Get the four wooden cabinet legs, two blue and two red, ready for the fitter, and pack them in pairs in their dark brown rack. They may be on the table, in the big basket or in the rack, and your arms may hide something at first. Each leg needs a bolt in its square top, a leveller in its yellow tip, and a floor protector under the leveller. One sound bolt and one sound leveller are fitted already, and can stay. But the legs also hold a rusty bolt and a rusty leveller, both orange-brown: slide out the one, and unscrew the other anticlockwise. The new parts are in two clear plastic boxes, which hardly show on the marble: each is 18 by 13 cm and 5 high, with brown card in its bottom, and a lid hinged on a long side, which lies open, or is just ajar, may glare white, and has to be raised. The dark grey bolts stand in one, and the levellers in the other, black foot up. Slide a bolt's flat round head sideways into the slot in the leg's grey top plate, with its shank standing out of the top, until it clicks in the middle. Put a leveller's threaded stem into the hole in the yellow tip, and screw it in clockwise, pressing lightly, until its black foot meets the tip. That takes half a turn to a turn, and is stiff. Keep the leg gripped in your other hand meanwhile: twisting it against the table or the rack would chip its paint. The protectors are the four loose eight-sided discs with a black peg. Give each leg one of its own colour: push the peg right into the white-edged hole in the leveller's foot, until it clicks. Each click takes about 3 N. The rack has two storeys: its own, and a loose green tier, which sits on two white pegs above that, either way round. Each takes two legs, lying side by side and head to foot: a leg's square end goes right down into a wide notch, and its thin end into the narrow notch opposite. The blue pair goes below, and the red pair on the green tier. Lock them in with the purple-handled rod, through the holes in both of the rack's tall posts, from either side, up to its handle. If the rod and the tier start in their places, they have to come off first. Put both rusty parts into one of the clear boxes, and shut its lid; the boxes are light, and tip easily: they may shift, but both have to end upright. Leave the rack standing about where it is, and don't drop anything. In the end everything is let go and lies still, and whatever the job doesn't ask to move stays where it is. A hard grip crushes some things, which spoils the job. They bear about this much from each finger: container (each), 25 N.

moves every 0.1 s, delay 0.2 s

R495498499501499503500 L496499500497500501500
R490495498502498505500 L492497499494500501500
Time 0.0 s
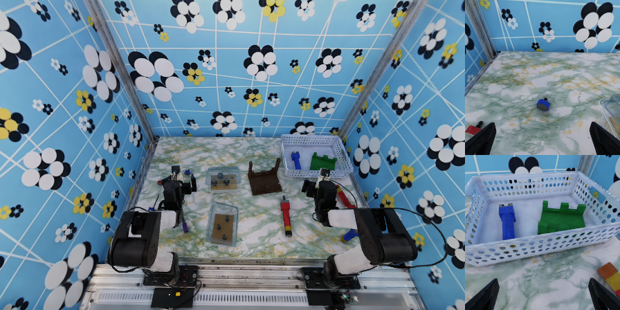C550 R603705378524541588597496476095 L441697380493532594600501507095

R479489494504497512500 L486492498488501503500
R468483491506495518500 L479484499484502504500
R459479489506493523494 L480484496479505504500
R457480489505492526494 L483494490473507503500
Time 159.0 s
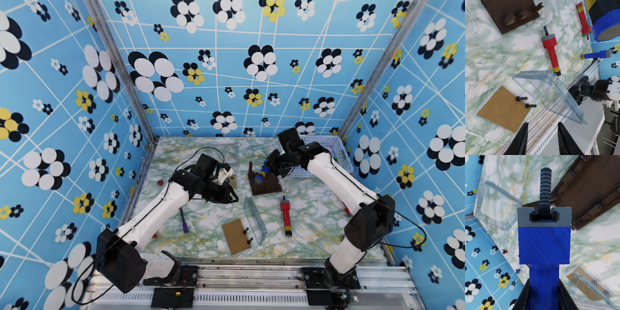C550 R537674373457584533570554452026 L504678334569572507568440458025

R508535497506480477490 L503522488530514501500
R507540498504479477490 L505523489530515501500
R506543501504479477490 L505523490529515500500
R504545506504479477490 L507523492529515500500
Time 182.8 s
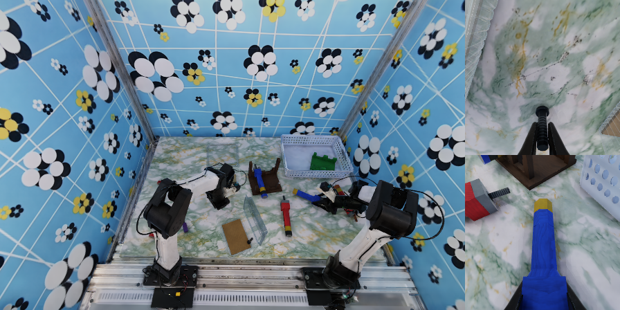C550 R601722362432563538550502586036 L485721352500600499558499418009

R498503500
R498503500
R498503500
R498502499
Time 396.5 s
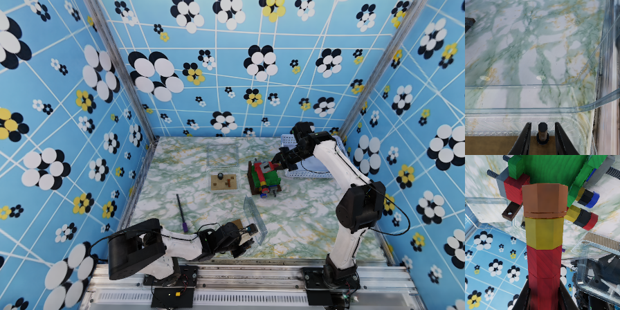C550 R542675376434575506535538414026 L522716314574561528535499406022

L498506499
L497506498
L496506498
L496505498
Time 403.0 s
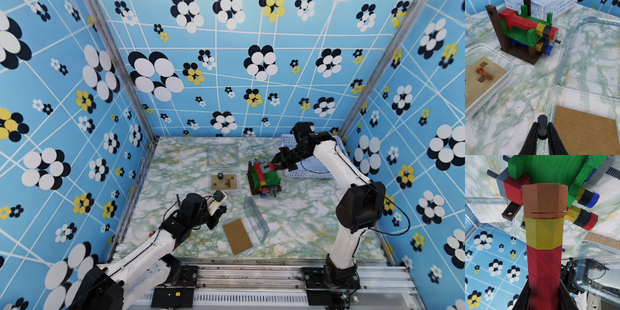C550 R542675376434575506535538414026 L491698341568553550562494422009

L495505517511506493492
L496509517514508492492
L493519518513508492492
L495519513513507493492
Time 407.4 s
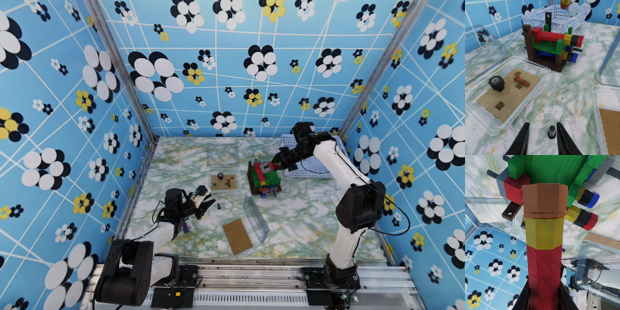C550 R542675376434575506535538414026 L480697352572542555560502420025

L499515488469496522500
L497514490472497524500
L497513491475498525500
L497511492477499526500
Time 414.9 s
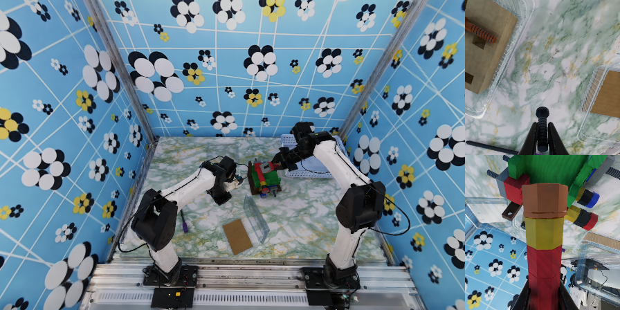C550 R542675376434575506535538414026 L491698352509599513558505418009

L534424499515497484492
L538424501515497482492
L540424503516496480492
L543426507515496478492
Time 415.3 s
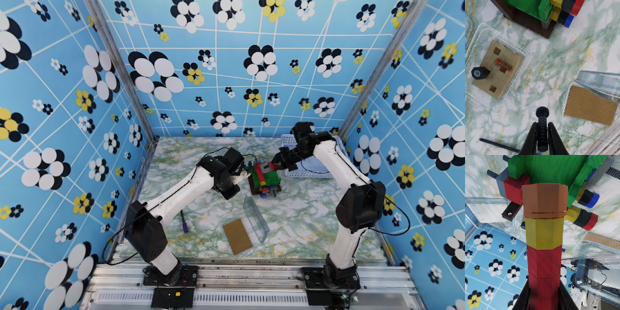C550 R542675376434575506535538414026 L503678351522594526559508419009

L547428510515495476492
L546438514514495477492
L546451518512496479492
L539466518510496483492
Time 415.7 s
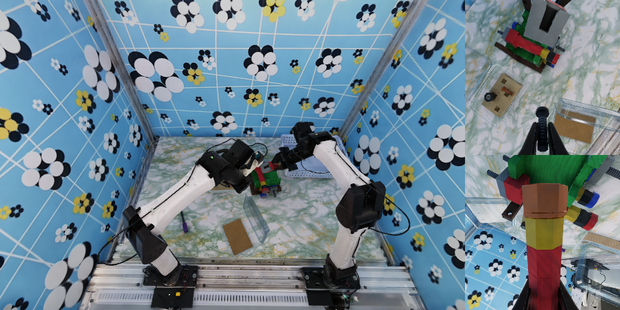C550 R542675376434575506535538414026 L516659352539584538562507422009

L537472520509496484492
L535472520509496484492
L528471518509497485492
L525473518509497486492
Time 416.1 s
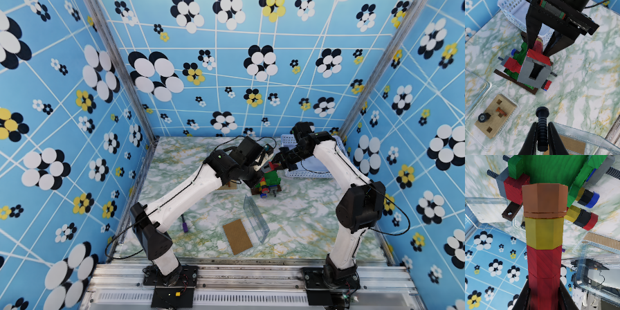C550 R542675376434575506535538414026 L527657356546578542565503424009

L522475517509498487492
L521478515508498488492
L520481515507499490492
L518483513507499491492
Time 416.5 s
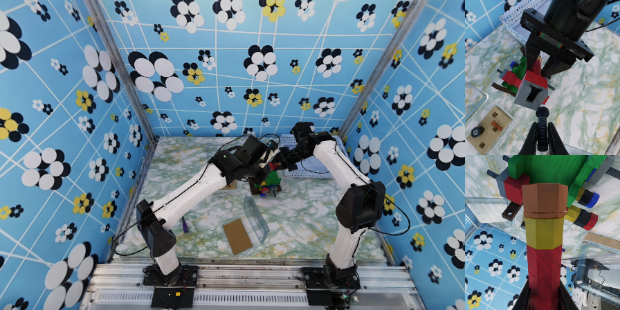C550 R542675376434575506535538414026 L532655359551573546566501425009

L516484512506499492492
L515482511507499491492
L513482510506499492492
L514483511506499492492
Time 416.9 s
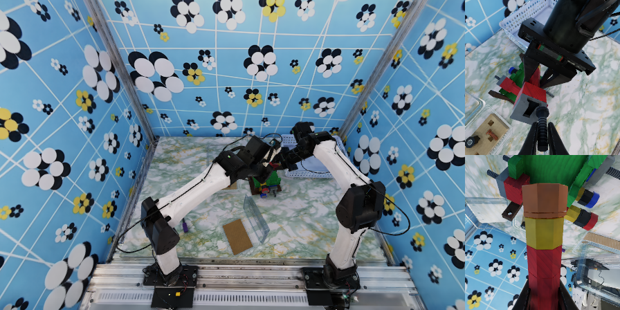C550 R542675376434575506535538414026 L535656362552571547567500426009

L514487511506499493492
L513486510506500493492
R499499499 L511486509506500494492
R497499498 L510486508505500494492
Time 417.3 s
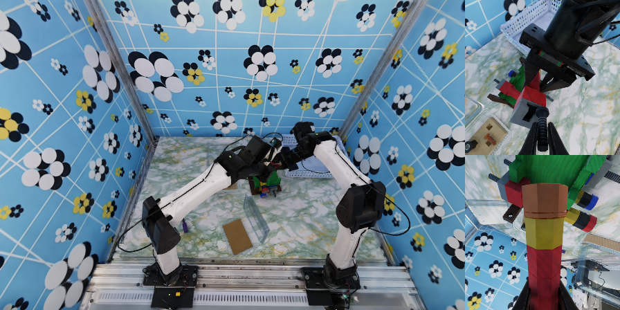C550 R543675376435575507534538414026 L536656363553570548568499426009

R497499498 L510487507505500494492
R497499498 L509487507505500494492
R497499498 L509487507505500494492
R497499498 L509488507504500495492
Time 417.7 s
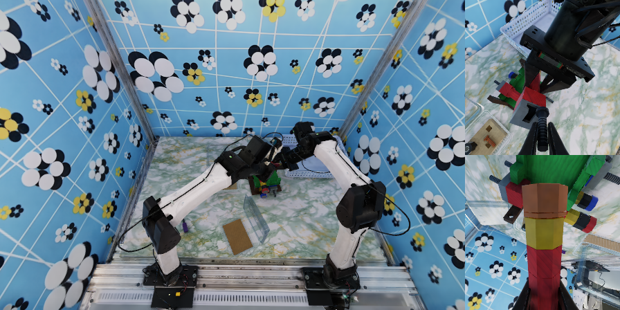C550 R543675376435575508534538414026 L537655363554569548568499426009

R499500498 L505491504503500497492
R502501500 L502493501
R503502501 L500492499
R503502501 L499493499
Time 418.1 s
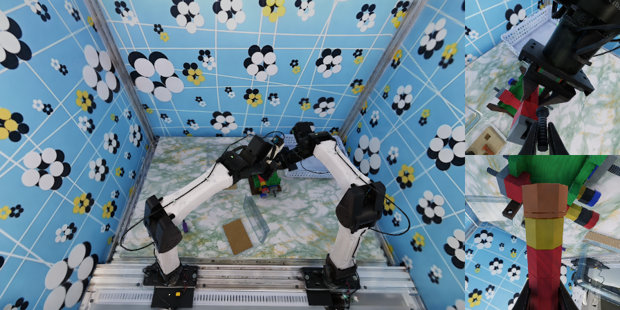C550 R542674375433574506534538414026 L539654365556566550567499426009

R503502501 L498493499
R503502501 L498494500
R503502501 L498494499
R502502501 L497497499
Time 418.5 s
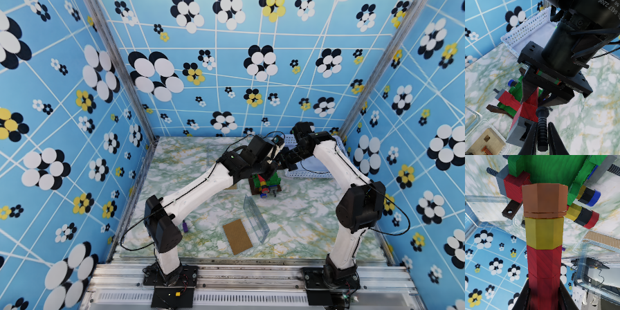C550 R542674375433574506534538414026 L539654365557565551567499426009

R502502501 L497499499
R502501500 L497499498
L498499498
L498499498
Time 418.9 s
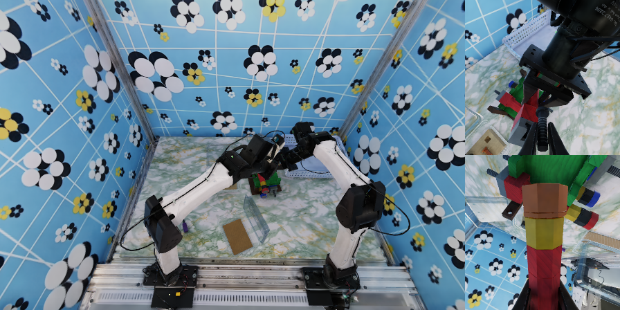C550 R542674375434574506535538414026 L540653365557565551567499426009

L498498499
L498498499
L499498499
L499497499
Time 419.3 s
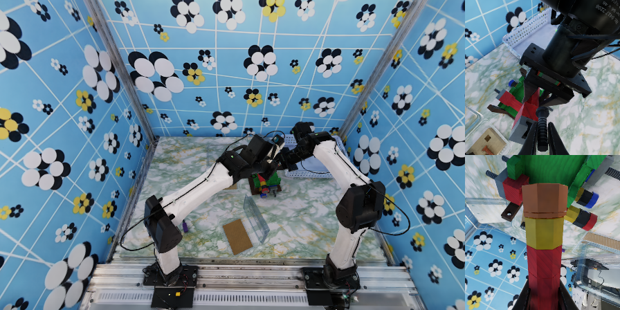C550 R542675375434575506535538414026 L539653365556565551568499426009

L499498500
hold
hold
hold
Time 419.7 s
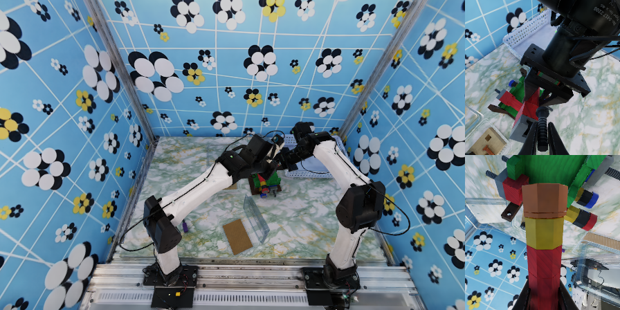C550 R542675375434575506535538414026 L539653365557565551568499426009

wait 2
L499502500
L497504500
L496505500
L495507499
L496508500
L497507501
L497506503501501499492
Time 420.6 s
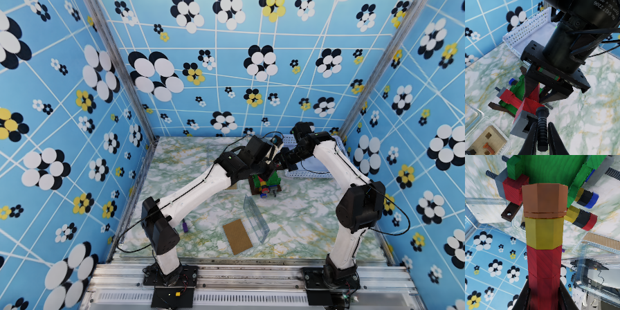C550 R542675375434575506535538414026 L538654363556565551568499426009

L499503504
L499502503
L501501503
L501502502
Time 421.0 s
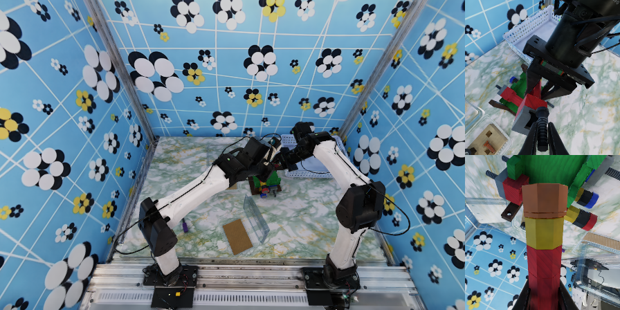C550 R542675375434575506535538414026 L537655364556565551568499427009

L501503502
L500502501
hold
hold
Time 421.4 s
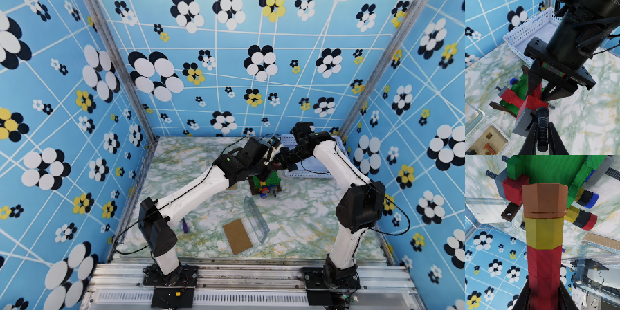C550 R542675375434575506535538414026 L537655364557564551567499426009

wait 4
L499501500
L498502500
L497503500
L495503500
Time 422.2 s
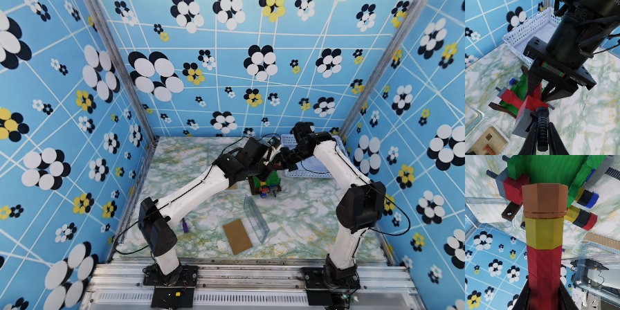C550 R542675375434575506535538414026 L537655364557564551567499426009

L496502501
L497502501
L499503502
L500504502
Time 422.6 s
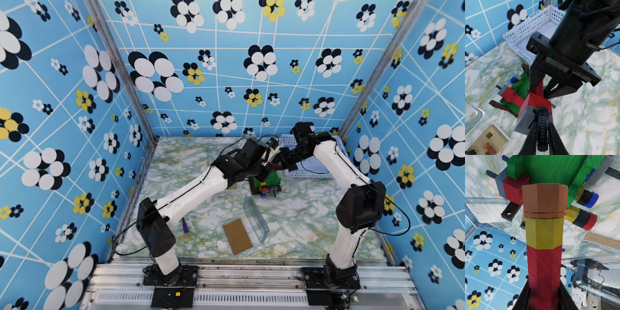C550 R542675375434575506535538414026 L535657365557564551567499426009

L501503502
L501504502
L498505502
L496506502
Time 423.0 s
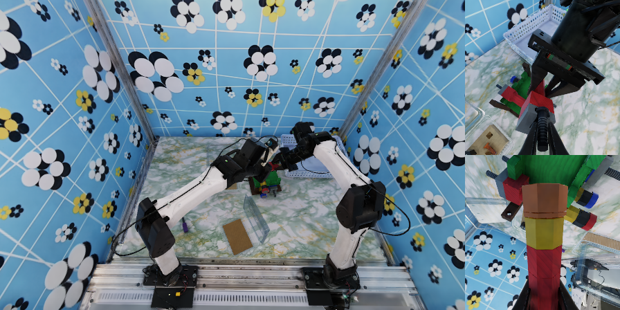C550 R543675375434575506535538414026 L535657365557564551567499426009

L495509502
L495509502500499501492
L496508502
L495510503499498502492
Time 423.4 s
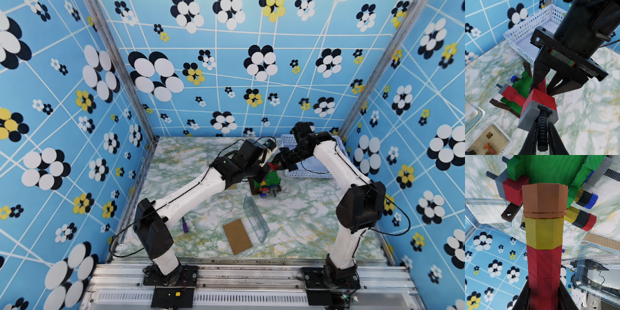C550 R543675375434575506535538414026 L534659365558564551567499426009

L494512503498497503492
L493514503497497504492
L492516504497496504492
L491519504496496505492
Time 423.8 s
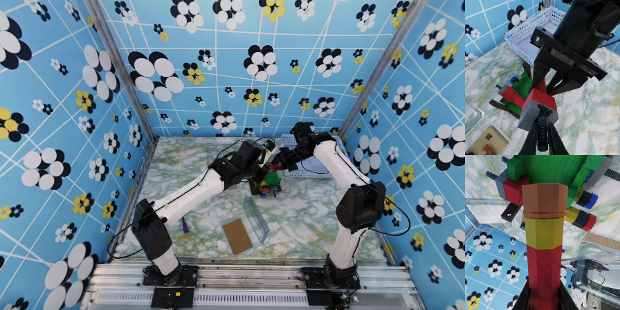C550 R543675375434575506535538414026 L534659365559563551567498425009

L490520504496495505492
L488523504496495506492
L487525505495494506492
L487526505495494507492
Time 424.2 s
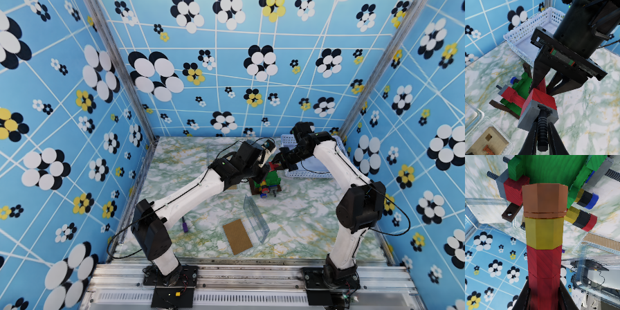C550 R543675376434575507535538414026 L534659365559562552567498425009

L487527505494494507492
L487527505494494507492
L487527505495494507492
L489525505495495507492
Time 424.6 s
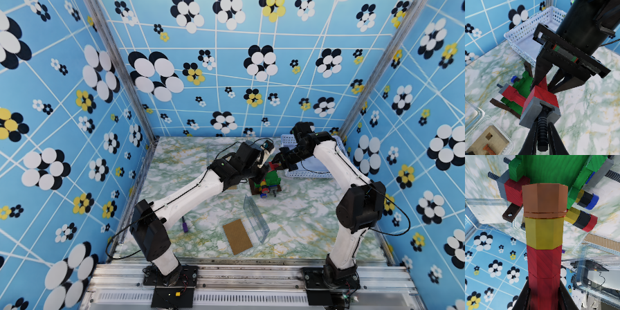C550 R543675376434575507535538414026 L532660365558563552567498426009

R498500499 L491520503496496506492
R498500499 L492517502496497506492
R498500499 L493514502497497505492
L494512501497498504492
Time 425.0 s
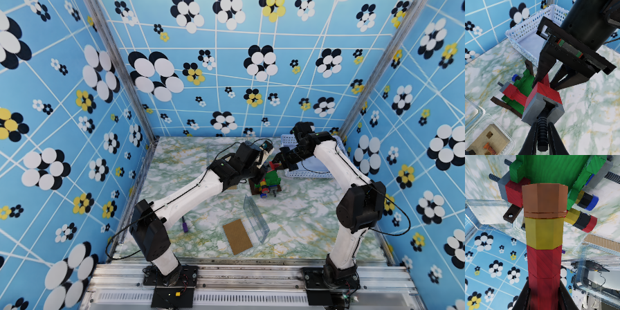C550 R543675376434575507534538414026 L532661365558563552568498426009

L494510500498499504492
L495508500498499503492
L496506499499500503492
L497506499499500503492
L498505499
L498504499499500502492
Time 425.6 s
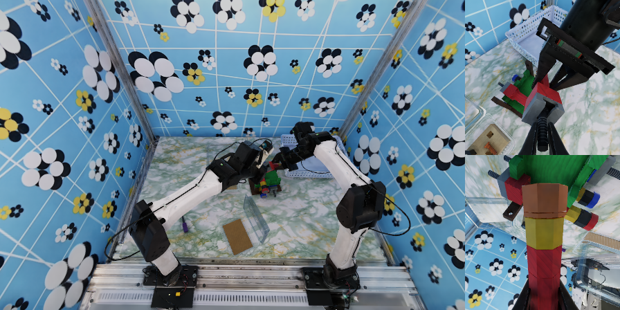C550 R543674375433574506534538414026 L532660365558562552567499426009

L498504500
L498505500
L498505500
L498505500
L498505500
L498505500
L498504500
L498504500
L499504500
L499503500
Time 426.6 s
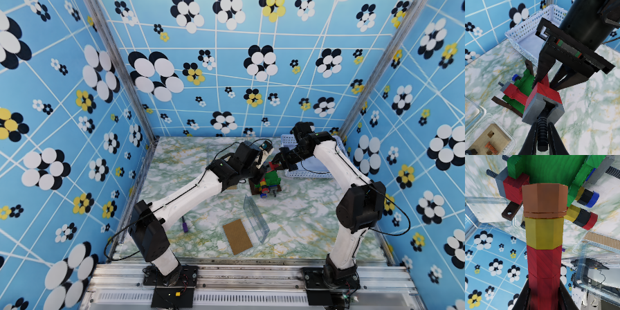C550 R542675375434574506535538414026 L531660365558563552567499426009

L499503500
L500503500
R502500501 L499503500
R501500501 L500503500
L500503500
L500503500
L500503500
L500502500
L500502500
L500502500
L500502500
L500502500
L499502500
L500502500
L500502500
L500502500500500501516
L500502500500500500516
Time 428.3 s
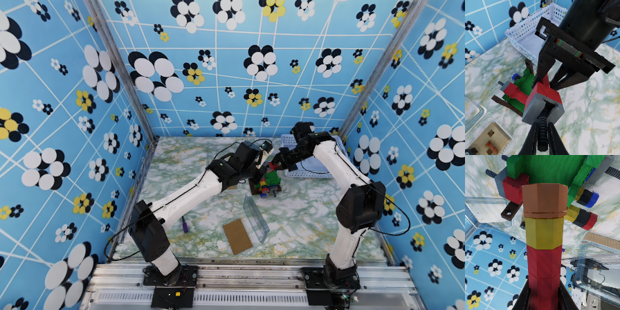C550 R542675375434575506535538414026 L531660365558563551567499426009

L500501501500500500513
L503495502
L504492502502501497500
L504492503502501497500
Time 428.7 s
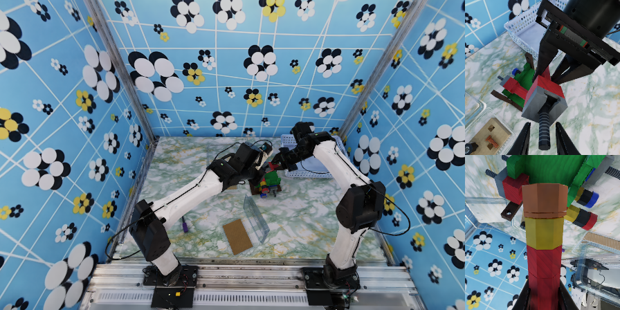C550 R542675375434575506535538414026 L530663364556566550567499426023

L501489500502501497500
L497486497502501497500
L489478489502501497500
L482469481502501497500
L476463475503502498500
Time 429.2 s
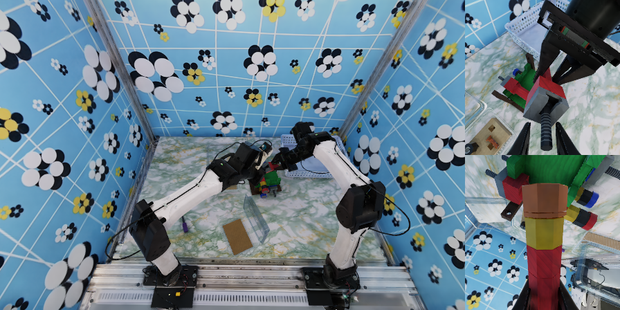C550 R542675375434575506535538414026 L529662364556566551568499427023

L474462472504504499500
R500500501515484499490 L478472476505509504500
R500500501530468497490 L483483480506513508500
R500500500542454496490 L488490485508517510506
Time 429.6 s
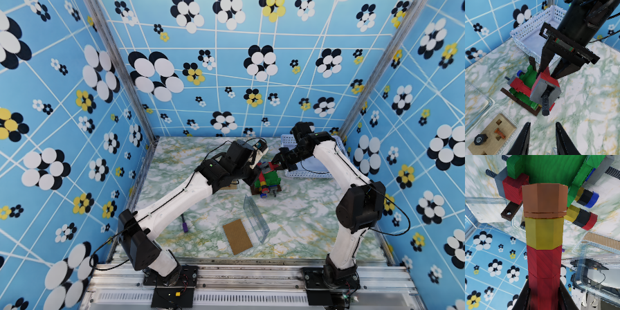C550 R542675375434575506537539416026 L523652359557563552566502425023

R500500500548447495490 L491491486510520511506
R500500500552443495490 L492489486511522511506
R500500500553441494490 L493486485513523510500
R500500500554440494490 L494485486514524509505
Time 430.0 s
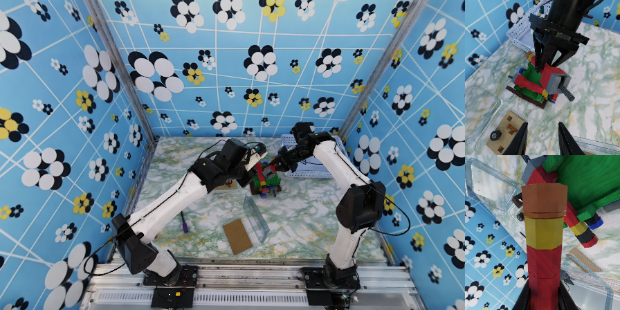C550 R542675376434574506567563461026 L520653357557567548553514417030

R500500500554440494490 L494487486514524509500
R500501499554440494490 L494488486514525508505
R500501499554440494490 L494488486514525508500
R500501499554440494490 L495488486514525507500
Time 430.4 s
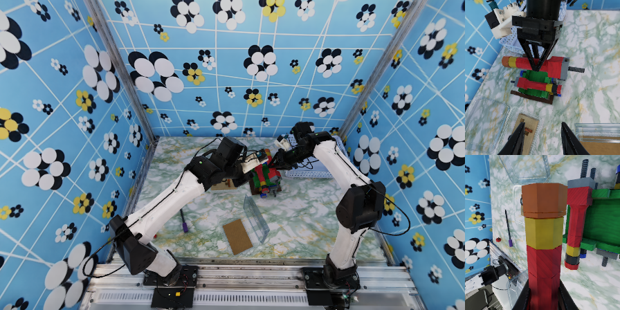C550 R542674376433574507571561534026 L519653356559568543533529410036

R500501499554440494490 L495489486515525507500
R500501499554440494490 L496490486515525506506
R500501499554440494490 L496491486515525506506
R498501495541455497490 L496493486515525506500
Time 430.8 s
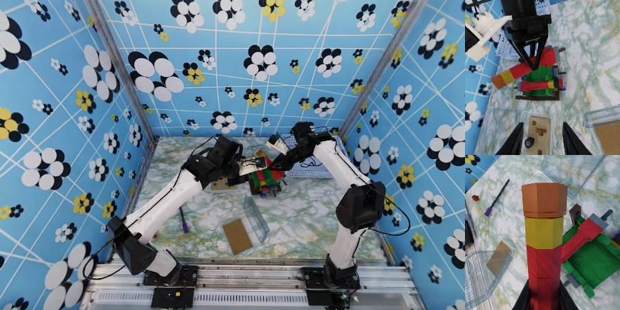C550 R542674376433574506537526590026 L517653355561569539510543410040

R495501490527470499490 L496497486514525506500
R489502477517481503490 L496499485514525506500
R485500467512486505490 L495501485513524505500
R484494469509489506490 L497500485510519504500
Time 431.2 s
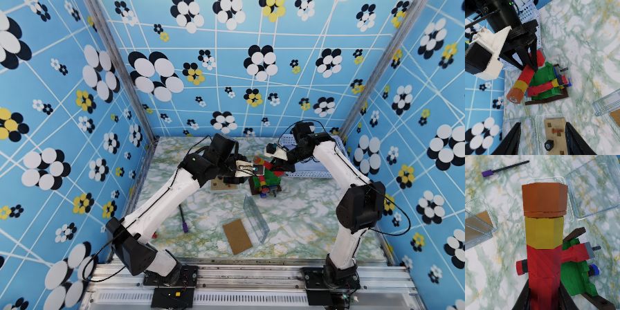C550 R542676375433574506503495600026 L516652355564567536488556418043

R482488474509490507490 L497499485508517503500
R484491479508492508490 L498498486507516502500
R486497478505492507490 L497499486506515501500
R487497478504493506490 L498500486505513501500
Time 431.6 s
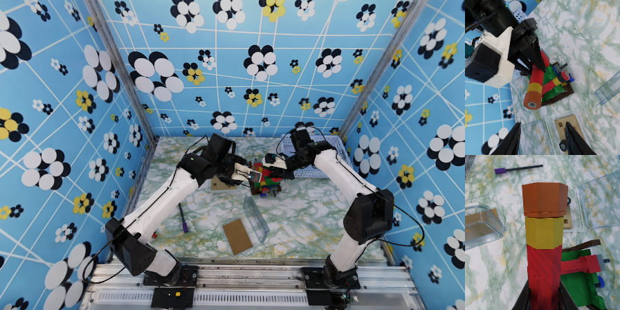C550 R538675367430571506495486599026 L515653355566567533472563427043

R488495484504494505490 L499500486503511500500
R490495485503495505490 L499499486505512500500
R491495486503495505490 L498499487506513501500
R492496485502495505490 L497500487507514501500
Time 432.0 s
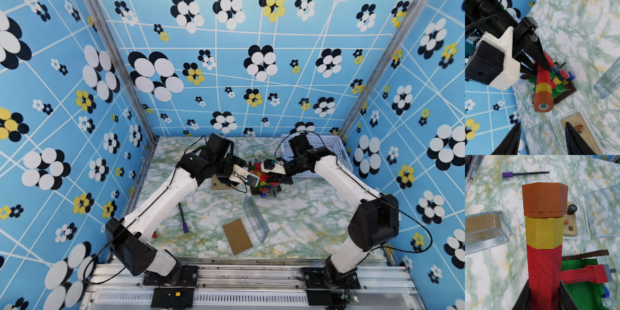C550 R535676363428569505491483598026 L514654354567567531464566434043

R493496486502495505490 L498498488506512500500
R494496489501496504490 L498500488507514500500
R495496491501496504490 L498500488509517500500
R495496492501497503490 L498499488509517500500
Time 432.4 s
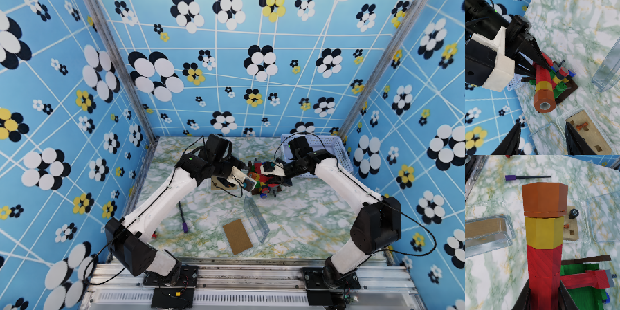C550 R534676361427568505490482598026 L513656354568568529456569442043

R495497492500497503490 L499498488508515499500
R496497492500497503490 L501496487505511498500
R497497493500497502490 L501496487502508498500
R498498495 L501494488501505497500
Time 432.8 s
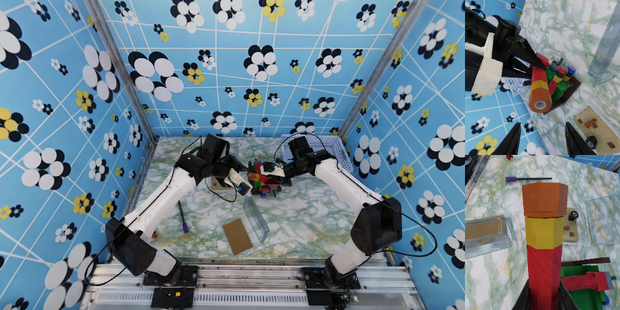C550 R534675360426567504489481598026 L512657354570567526448572454043

R499499497 L501494489500504497500
R500500498 L501494489499503497500
L501495490499503498500
L500498493
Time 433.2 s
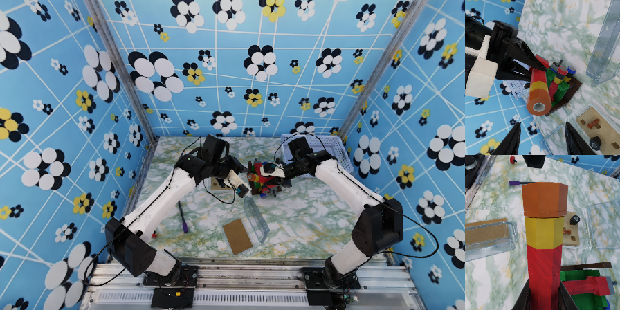C550 R533674359425565503487480597026 L513656353571566525447573457043

L500501495
L500503497
L499503498
L500503499
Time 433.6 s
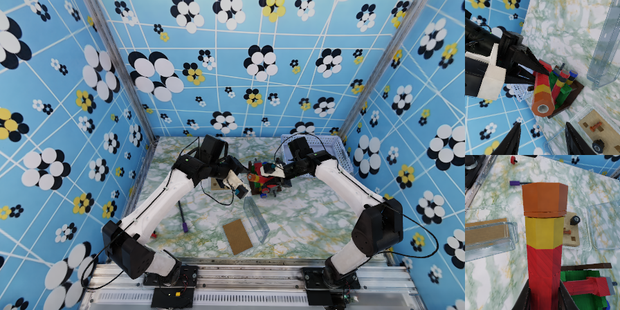C550 R533674359425566503487480597026 L513655351573565524448574458043

L500502500
hold
hold
L501501501498498499500
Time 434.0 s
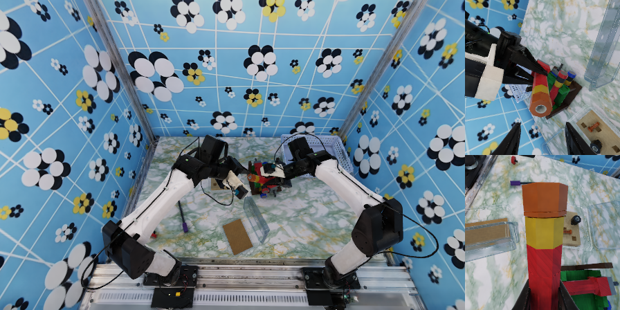C550 R533675359425566503487481597026 L512656351572565523447573457043

L502502502496496498500
L505504503491492496500
L507504505487488494500
L509504507484485493500
L511504507482483492500
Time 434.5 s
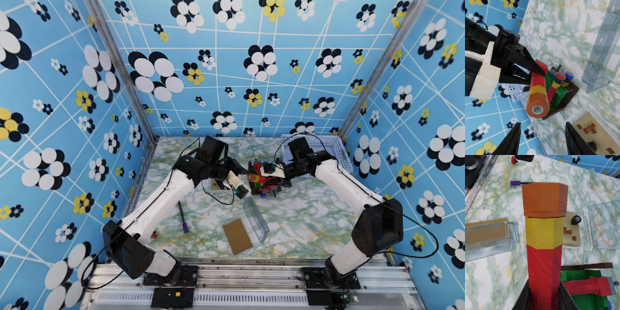C550 R533675359425566503487481597026 L512657351572566522451571450043

L513507508483485493500
L514510509485487494500
L511509510490490496500
L510508509494493497500
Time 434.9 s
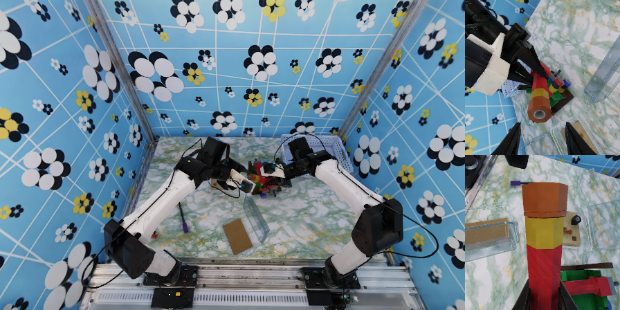C550 R533675359425566503487481597026 L515658351573564522463565433043

L510506508497495498500
L511507509499496499500
L510508509
L509509510
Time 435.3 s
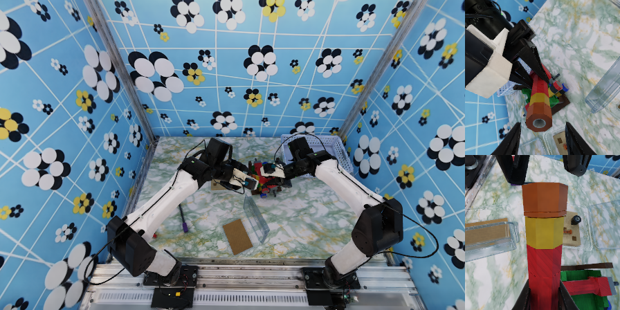C550 R533675359425566503487481597026 L517659352574564521468562428043

L508508510
L506506510
L505505509
L503505508
